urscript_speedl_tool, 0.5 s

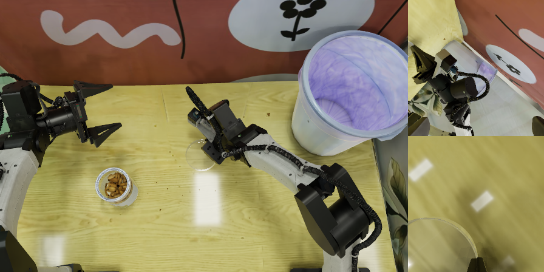R 21 955 303, -33 90 27, 63 0 77, 0. L -209 751 324, 87 27 42, -9 -75 66, 93. Camera 981, 0 95 32, 100 0 0

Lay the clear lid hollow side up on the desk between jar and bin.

speedl(in_tool([-0.004, -0.003, -0.018, 0.02, -0.05, 0.00]), a=5) # right
rq_move(98) # right
speedl(in_tool([-0.001, 0.000, 0.000, 0.00, 0.00, 0.00]), a=5) # left
rq_move(0) # left
